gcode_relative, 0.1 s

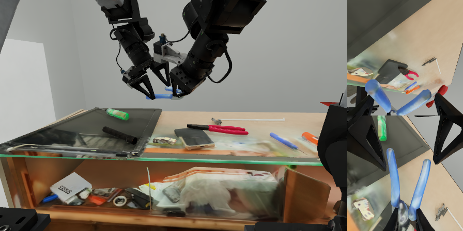R 358 -31 130, 61 40 -69, 76 -55 35, 24. L 412 30 132, 9 -49 -87, 83 -45 34, 85. Camera -140 -53 205, 96 7 -27, 7 -100 -1

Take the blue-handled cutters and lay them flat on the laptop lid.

T1 G91 G1 X-0.7 Y1.2 Z-0.4 A0.1 B0.1 C0.1 S0.0
T2 G91 G1 X1.0 Y-0.7 Z0.0 A-0.1 B-0.3 C0.0 S44.8
